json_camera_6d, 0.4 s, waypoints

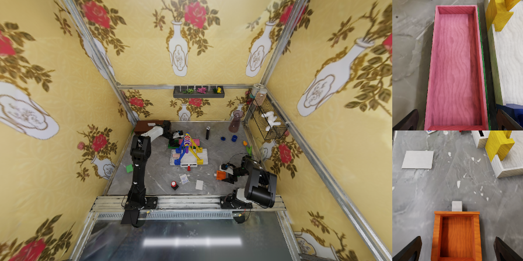R 198 314 837, -70 37 62, 16 -76 63, 84. L -144 98 1021, 67 47 57, 2 76 -65, 86. Camera 893, -1 -65 -76
{"right": {"position": [0.198, 0.314, 0.837], "rotation": [-0.700, -0.542, -0.466, 0.163, -0.756, 0.634], "gripper": 0.084}, "left": {"position": [-0.144, 0.098, 1.021], "rotation": [0.739, -0.452, -0.500, 0.024, 0.759, -0.650], "gripper": 0.086}}

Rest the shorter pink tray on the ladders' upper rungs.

{"right": {"position": [0.204, 0.294, 0.839], "rotation": [-0.674, -0.587, -0.448, 0.243, -0.749, 0.617], "gripper": 0.084}, "left": {"position": [-0.145, 0.103, 1.027], "rotation": [0.744, -0.454, -0.489, 0.031, 0.755, -0.655], "gripper": 0.086}}
